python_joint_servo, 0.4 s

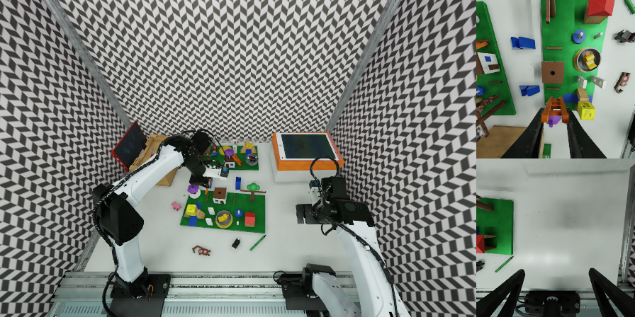R joints -7 56 52 -64 -2 -6, 208 -321 155, 35 0 -94, 0 -100 0, 90. L joints -29 114 110 -77 10 66, 341 77 169, 2 -22 -97, -99 10 -4, 30. Camera -47 -54 795, 64 1 -77, 0 -100 -1
right.servo_j([-0.121, 0.985, 0.901, -1.121, -0.040, -0.112])
right.gripper.move(0.090)
left.servo_j([-0.513, 1.990, 1.912, -1.347, 0.172, 1.145])
left.gripper.move(0.030)

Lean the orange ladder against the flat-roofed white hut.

left.servo_j([-0.540, 2.078, 1.891, -1.290, 0.100, 1.119])
left.gripper.move(0.019)
